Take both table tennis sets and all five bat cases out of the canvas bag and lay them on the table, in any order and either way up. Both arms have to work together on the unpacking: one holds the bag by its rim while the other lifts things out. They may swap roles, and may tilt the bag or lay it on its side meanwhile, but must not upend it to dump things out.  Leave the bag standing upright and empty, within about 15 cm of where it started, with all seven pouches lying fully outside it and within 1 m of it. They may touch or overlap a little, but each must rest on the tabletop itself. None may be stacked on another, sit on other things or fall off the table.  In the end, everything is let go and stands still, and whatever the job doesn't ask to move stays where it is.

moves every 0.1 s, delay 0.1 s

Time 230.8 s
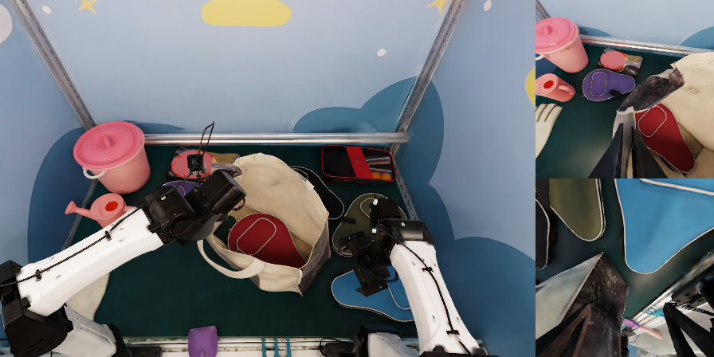C550 R554683327478596515541523411096 L462650358488565575599499516012

R511468500509477490500 L509507503497500492500
R511468501509477490500 L508507503497500492500
R512468502510477490500 L508507503496500492500
R512467503510478490500 L508507503497500492500
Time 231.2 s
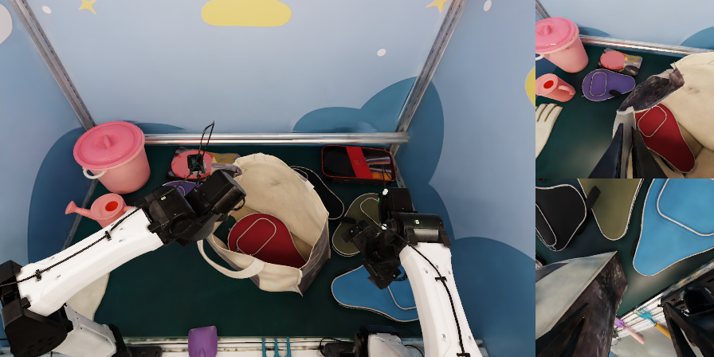C550 R556671328483596524561529426096 L462650358488565575599499516012

R512467505510477490500 L508507503497500492500
R511467505511477490500 L508507504497500492500
R511468506511477490500 L509507503497500492500
R510469507510477491500 L509507503497500491500
